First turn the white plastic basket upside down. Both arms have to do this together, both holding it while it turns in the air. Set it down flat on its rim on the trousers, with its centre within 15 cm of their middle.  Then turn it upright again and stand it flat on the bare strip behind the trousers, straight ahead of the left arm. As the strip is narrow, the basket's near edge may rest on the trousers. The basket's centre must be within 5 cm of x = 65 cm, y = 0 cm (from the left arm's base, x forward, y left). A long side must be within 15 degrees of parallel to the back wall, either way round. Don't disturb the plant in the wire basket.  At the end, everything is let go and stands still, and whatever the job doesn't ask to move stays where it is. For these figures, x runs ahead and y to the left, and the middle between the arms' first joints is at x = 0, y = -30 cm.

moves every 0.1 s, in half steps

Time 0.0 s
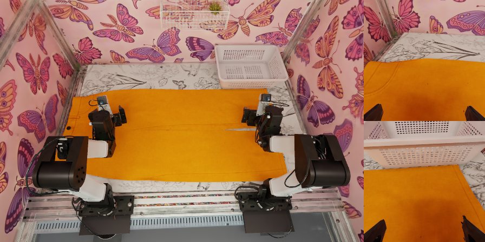C560 R587693382504547588600501495093 L422688378476535591597506524092

R501498504502496496460
R504496507502492490460
R505492519506484476472
R510486531512474464493
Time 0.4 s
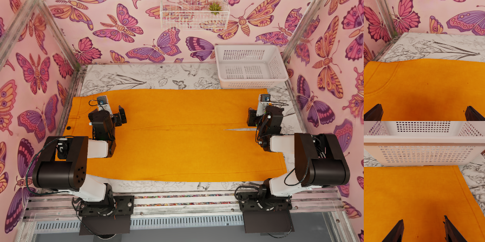C560 R588693382503547588600497497050 L422688378476535591597506524092

R511476548519464448500
R513464562524454435500
R511456572531450425500
R508454572536446418500
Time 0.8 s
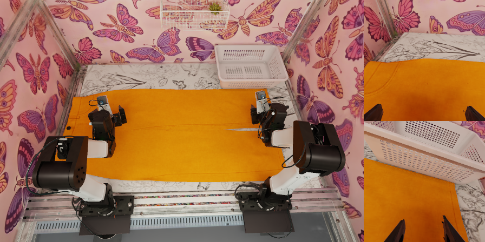C560 R591693390499541591593467516047 L422688378476535591597506524092

R506460570538448414500
R505462569539448410500
R506462570542452407500
R505462569543454404500
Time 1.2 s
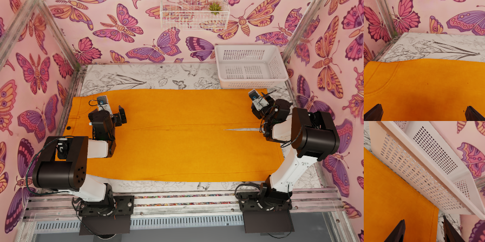C560 R594692399492531595571435527047 L422688378476535591597506524092

R505466566544456403500
R506470563544460403500
R505476556542466410500
R504480549539470418500
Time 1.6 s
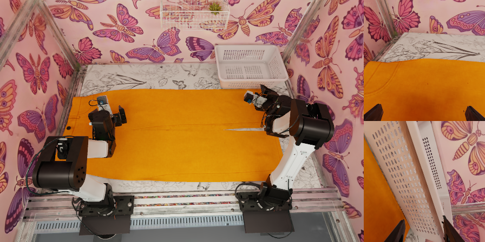C560 R596690410484518597526406521047 L422688378476535591597506524092

R500482534531478438500
R499484524526482453500
R497488513517488470500
R496492508510492481500
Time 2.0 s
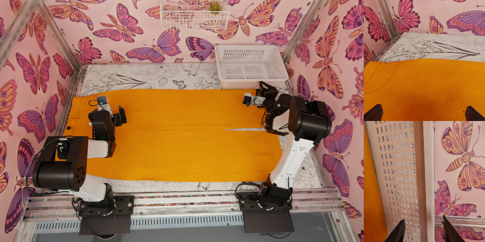C560 R596688413480512597503401512047 L422688378476535591597506524092

R498494504505496491500
R498496504503498495500
R501496504
R501496504
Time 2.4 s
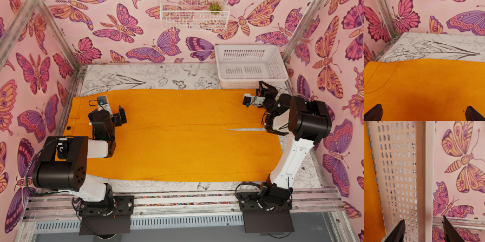C560 R596688414479511597500401511047 L422688378476535591597506524092

R500496503
R500500503
hold
hold
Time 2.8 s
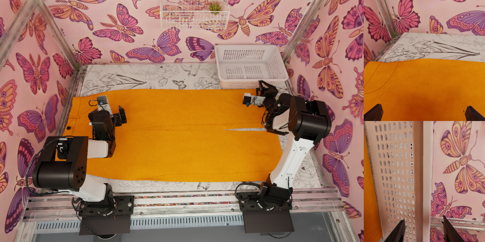C560 R596687414479510597500401510047 L422688378476535591597506524092

hold
hold
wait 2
R499500511
R498500523
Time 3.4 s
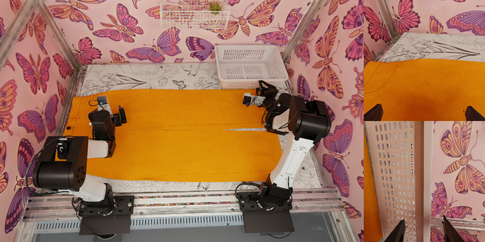C560 R596687415479510597499400510047 L422688378476535591597506524092

R497500534
R495506538
R496512532
R491516523494502502500
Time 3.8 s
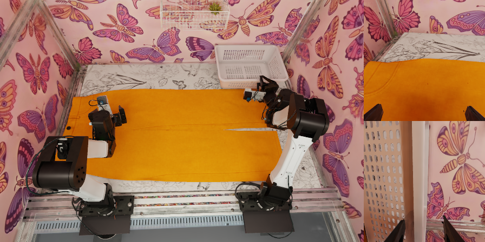C560 R598685420479507597499400507047 L422688378476535591597506524092

R489518512493502504500
R491516505493502504500
R493514504493502504500
R494512502494502502500
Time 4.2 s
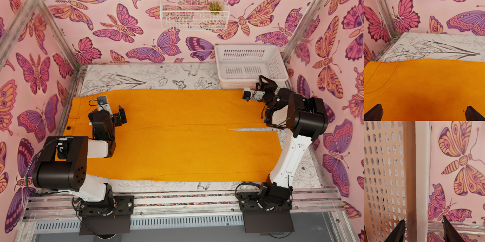C560 R597686421478508597499400508047 L422688378476535591597506524092

R494510502494502502500
R494512502494502502500
R494510502
R496506501
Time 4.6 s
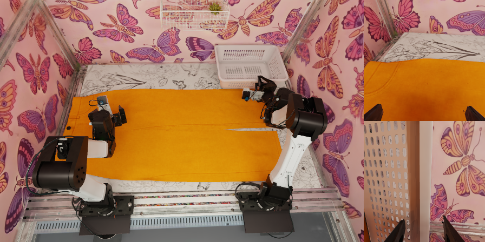C560 R596687421479509597499400509047 L422688378476535591597506524092

hold
hold
hold
hold
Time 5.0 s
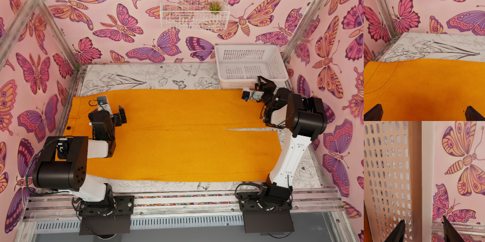C560 R596688421479510597500401511047 L422688378476535591597506524092

R500498500500500500460
R500498500500500500460
R500498500500500500473
R499504498499500498489
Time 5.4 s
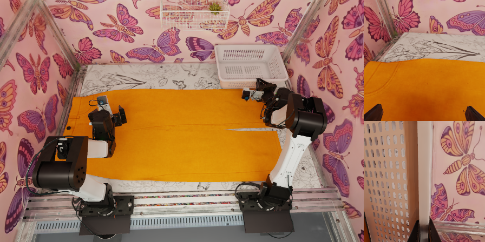C560 R596687422479509597500400510011 L422688378476535591597506524092

R500504500499500498490
R500504500497500500490
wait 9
R499494498500500500490
R499486496503500500490
R495466488508500501490
R493448480513500500490
